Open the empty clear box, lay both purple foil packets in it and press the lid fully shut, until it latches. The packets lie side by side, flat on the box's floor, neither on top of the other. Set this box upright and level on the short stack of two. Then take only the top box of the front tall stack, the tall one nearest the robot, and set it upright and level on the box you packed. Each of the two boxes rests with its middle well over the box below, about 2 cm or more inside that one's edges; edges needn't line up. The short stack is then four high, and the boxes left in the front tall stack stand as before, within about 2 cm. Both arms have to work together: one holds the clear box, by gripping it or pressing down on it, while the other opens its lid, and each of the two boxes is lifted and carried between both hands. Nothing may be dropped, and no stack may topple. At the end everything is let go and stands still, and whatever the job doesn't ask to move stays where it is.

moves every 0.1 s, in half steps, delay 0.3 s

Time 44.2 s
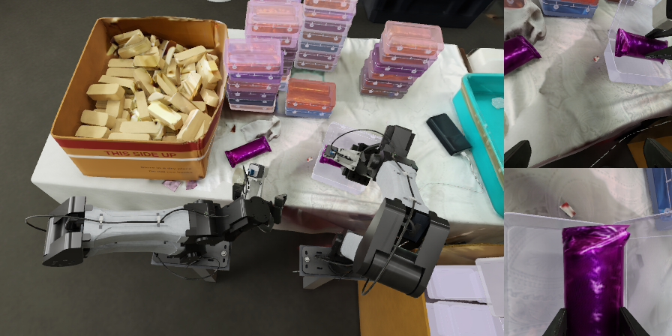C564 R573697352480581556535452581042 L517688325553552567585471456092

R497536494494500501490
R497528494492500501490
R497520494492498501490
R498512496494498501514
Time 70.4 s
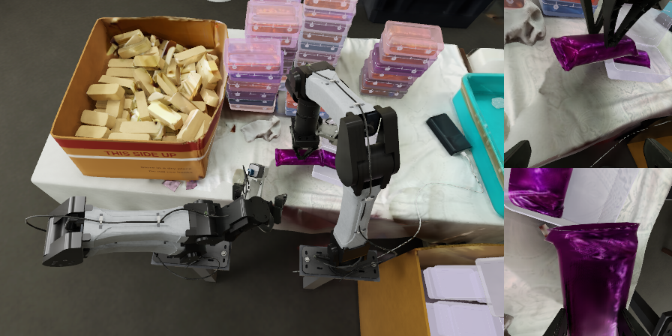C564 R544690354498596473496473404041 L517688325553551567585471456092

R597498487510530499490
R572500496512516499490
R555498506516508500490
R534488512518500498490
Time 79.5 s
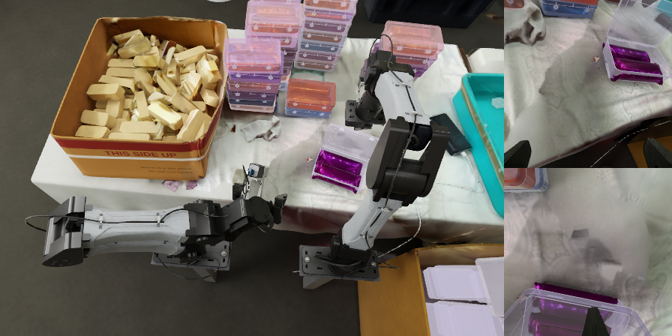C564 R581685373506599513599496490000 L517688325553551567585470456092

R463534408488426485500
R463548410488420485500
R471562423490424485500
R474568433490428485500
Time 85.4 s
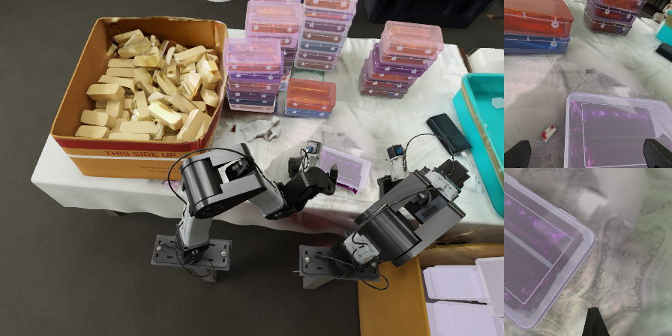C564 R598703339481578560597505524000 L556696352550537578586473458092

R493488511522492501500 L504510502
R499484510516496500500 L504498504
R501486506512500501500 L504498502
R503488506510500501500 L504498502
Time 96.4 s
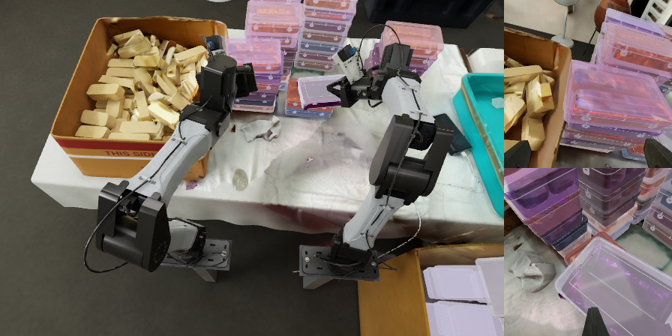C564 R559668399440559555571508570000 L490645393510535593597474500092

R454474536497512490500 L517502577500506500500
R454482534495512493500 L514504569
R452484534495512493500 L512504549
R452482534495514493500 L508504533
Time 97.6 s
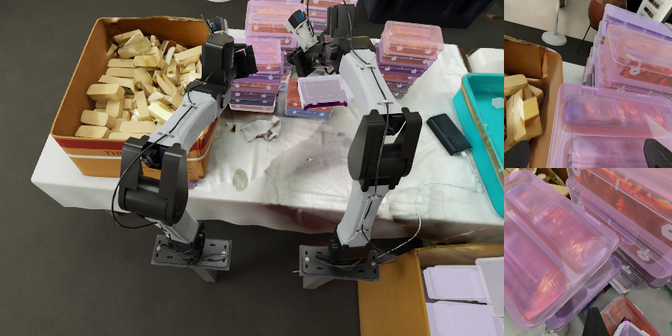C564 R529654412445562556572501569000 L493649410515537592596473495092

R507498505500508496500
R507498505500508496500
R504498504500506496500
R502496502
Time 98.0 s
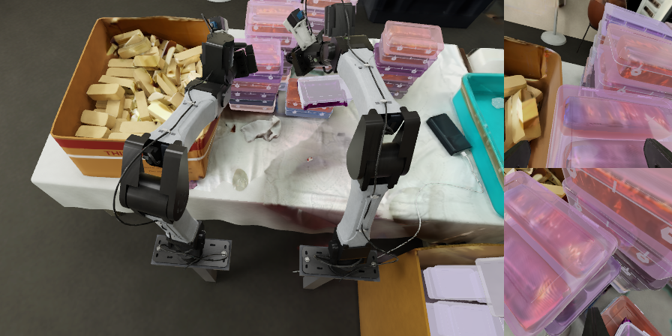C564 R529655413447563557574502567000 L493649411515537592596473495092

hold
hold
hold
hold
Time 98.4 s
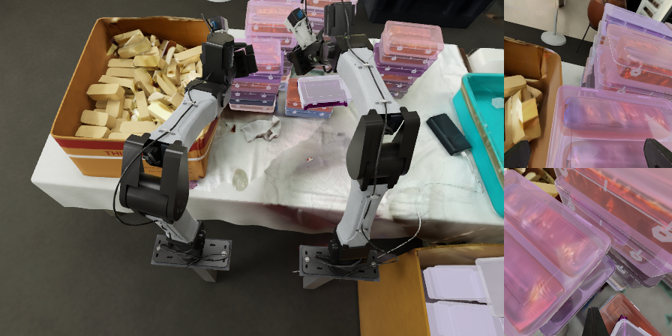C564 R530654413450564558576500565000 L493649411515537592596473495092

R491500505 L507506505
R481502510 L513510511
R479504510 L517512508
R483508506 L517506504
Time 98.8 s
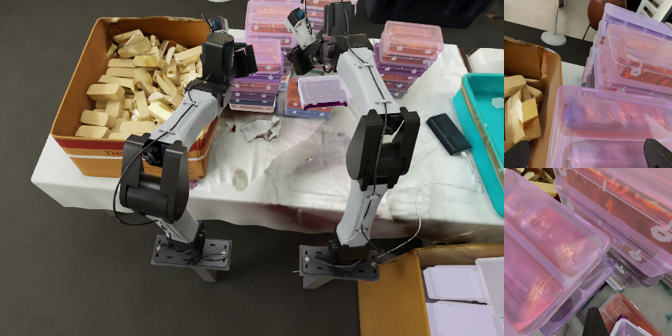C564 R530654413450564559576500565000 L493649411515537592596473495092

R486506504 L518498500
R488502503 L520496498
R486500502500498502500 L522496497502500498500
R486498500 L522496497502502498500
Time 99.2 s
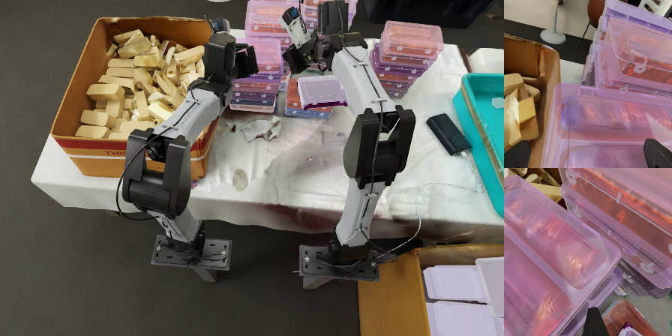C564 R527655414450564558576500565000 L494651413516538591596473495092

R482498498500494504500 L522496495500504496500
R475498495501492506500 L526498495500506496500
R473496495501490506500 L529498493499508494500
R471496493501490506500 L531496492499508494500
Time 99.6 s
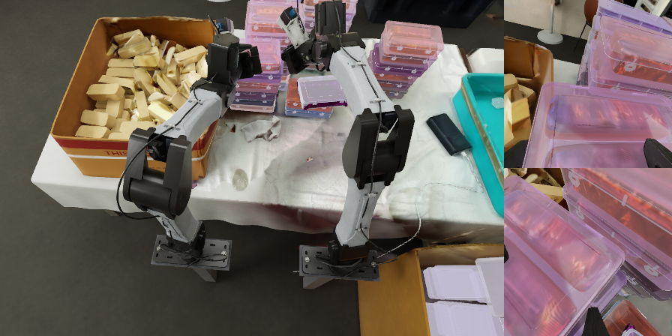C564 R526655414450564558576500565000 L496651413517537591596473493092

R454494487501484510500 L551496488499516492500
R437490479500478514500 L568496482499524490500
R439470479500478514500 L568476482499524490500
R439448479500478514500 L566454482499524490500
R454434469504478514500 L579440471499524490500
R469428459508480515500 L592428461505522489500
R497440436512480515500 L617440436505522489500
R520438413518480516500 L637442416509524487500
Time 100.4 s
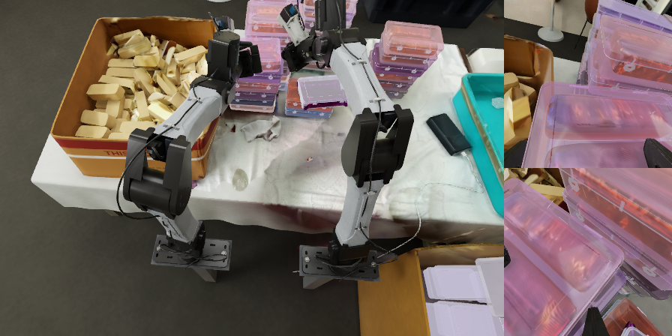C564 R526652414450565557576501565000 L496650412517540590596474494092

R535436399522480518500 L646440405510522485500
R532440398524476517500 L644448403510520485500
R530458414520470518500 L641468415506514485500
R532476428516464516500 L641486427500510486500
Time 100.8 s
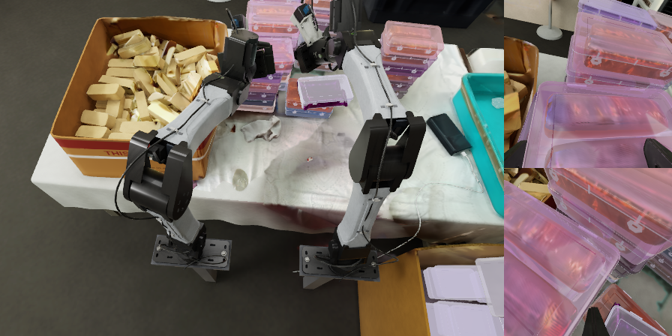C564 R536650410454564561580499560000 L507646407517540590597476493092

R534484446516460516500 L644496441499508488500
R537488451516460516500 L646500457501504488500
R537486457518460516500 L645502465501502488500
R536490464518460518500 L643504465501500488500
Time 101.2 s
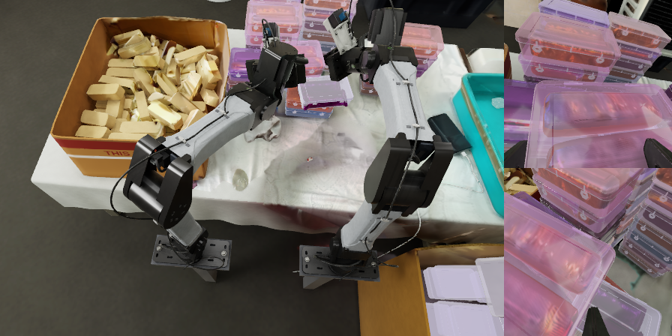C564 R554646402456559567582496557000 L525643397518536591597476490092

R534498478518460518500 L639508468501500488500
R533498490522460518500 L639512470500500486500
R509510505524462517500 L617524483500504486500
R486522516526466517500 L594536495502508484500
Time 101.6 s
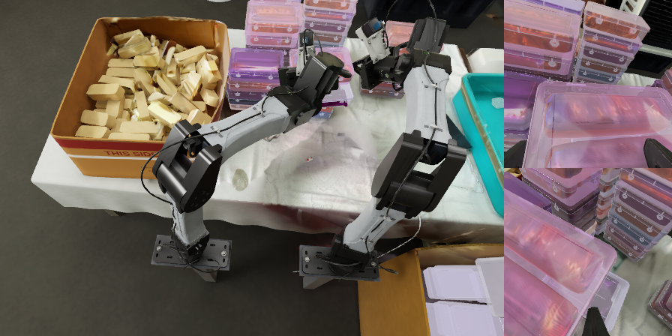C564 R573648398455558568581495559000 L544646394514536592597477494093

R457536525524468517500 L567548508502510486500
R442554521516472520500 L554556514501512488500
R432568518507474523500 L546564515499516492500
R425574517499474524500 L542570515495518494500
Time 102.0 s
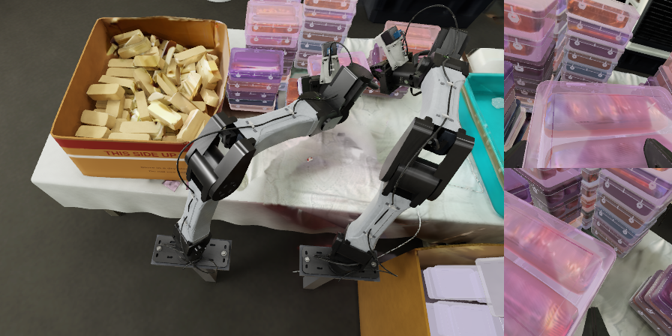C564 R585654402452554570578489562000 L556652396510534594597475499093

R421566513497474525500 L541572509494520499500
R423558511497474523500 L545570503492522499500
R427548498497476523500 L547564489492524499500
R428542490496476521500 L550558478492526497500
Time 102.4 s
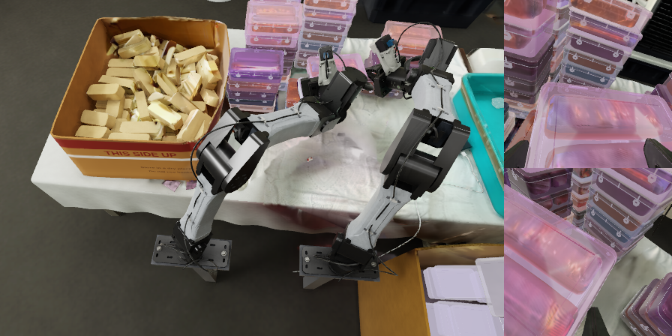C564 R586664409452549572577484562000 L557660404507530595596472501093

R429538482498478520500 L551552472494526497500
R431536482498478520500 L551552470494524497500
R437530481496480519500 L541544473492520499500
R446522482496482517500 L533536476492516501500
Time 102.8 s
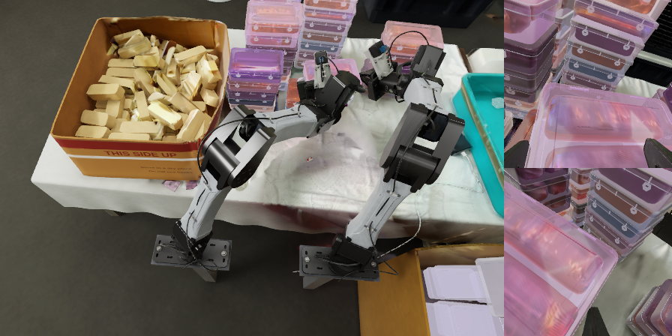C564 R585671412451549572576485563000 L556666407507530595596472502093

R456516483497486512500 L520524482494510501500
R466516484497488510500 L508522485496506502500
R476516485497492508500 L497520490496502504500
R486516487497496506500 L485520494497496506500
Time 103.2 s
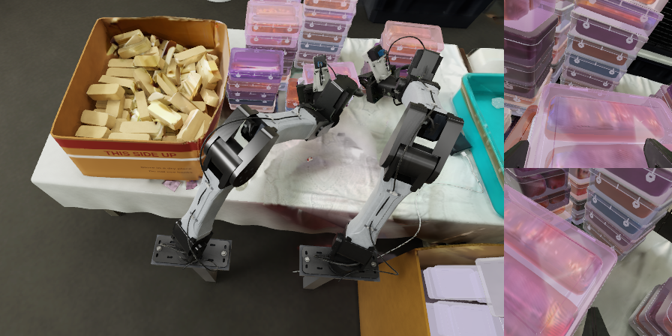C564 R585674412451549572577486563000 L556669407507530595596472501093

R488514487497496506500 L485516494497496506500
R492512487497494506500 L485512490497498506500
R497512488497494506500 L483510490497498506500
R499508488497494506500 L481506490497498506500
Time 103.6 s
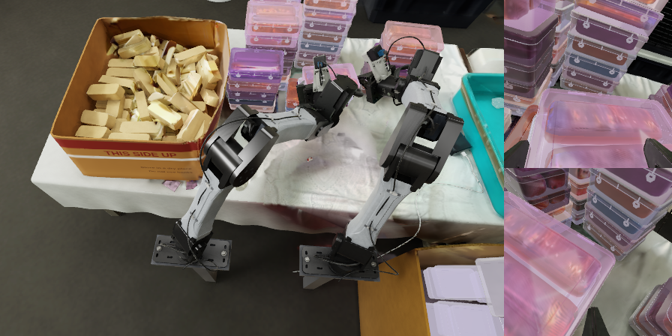C564 R585674413451549572577486563000 L556670407507530595596472501093

R501504492498496504500 L483506488497500506500
R499502494502496504500 L483506488496500504500
R499502494502494504500 L484506488
R499502494502494504500 L485500490
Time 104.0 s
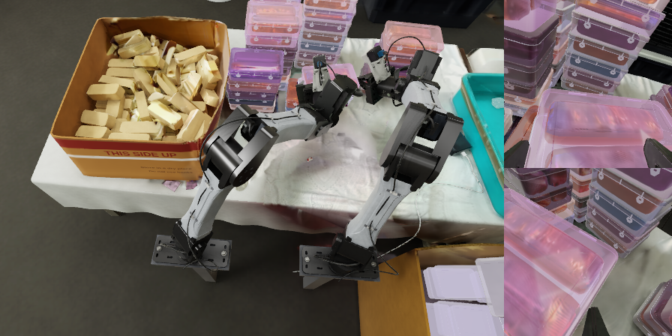C564 R585675412450550570577488563000 L555670408507530595596473502093

R499502494502494504500 L485498490
R497502494502494504500 L485498490
R498500496502496504500 L489494491
L491492493
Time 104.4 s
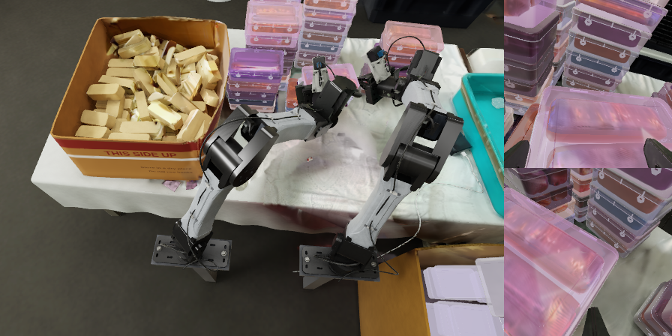C564 R585675412450550570577488563000 L555671407507531595597474501093

L496492496
L498494498
hold
hold
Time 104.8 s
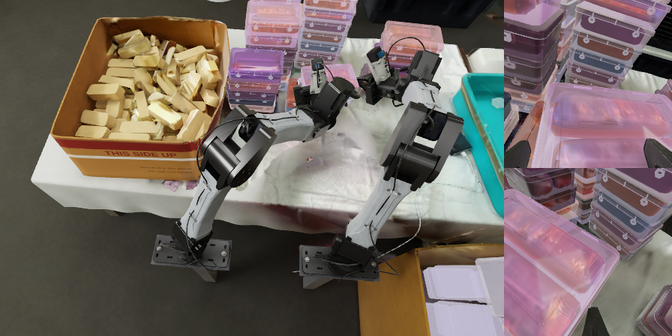C564 R584675411447549570575489565000 L554671406507532595597475502093

R502504498
R504502479 L500496480
R506500461 L500496462
R509494439500500500514 L501492441
R512474426504500498508 L508488429
